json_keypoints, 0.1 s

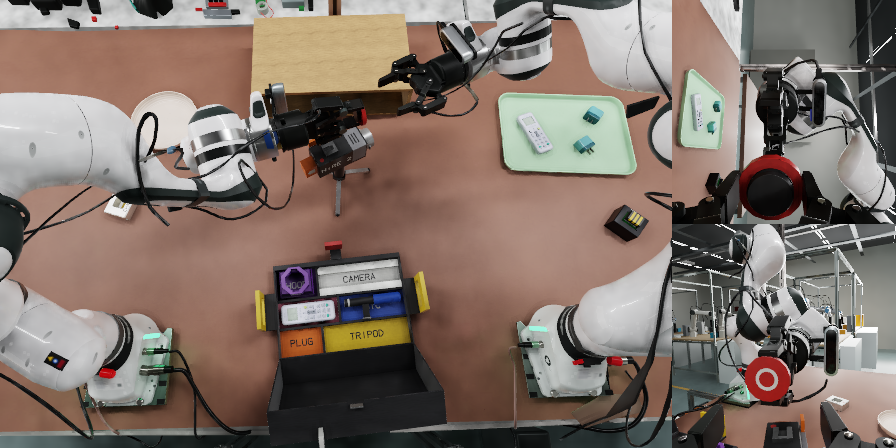R 475 -104 329, -44 90 1, 90 44 0, 77. L 433 -34 336, 29 -96 -1, 0 -1 100, 52. Camera -57 17 1048, 33 0 -94, -2 -100 0
{"right": {"points": [528.5, -211.6, 328.5, 431.9, -125.4, 329.3, 519.0, -82.5, 329.0]}, "left": {"points": [399.2, 81.0, 337.6, 433.5, -34.4, 371.9, 433.4, -33.5, 300.3]}}

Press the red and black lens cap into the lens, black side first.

{"right": {"points": [528.5, -211.6, 328.5, 432.3, -125.2, 329.2, 518.8, -82.7, 329.0]}, "left": {"points": [409.6, 74.8, 328.7, 446.4, -39.5, 343.9, 446.3, -39.3, 312.4]}}
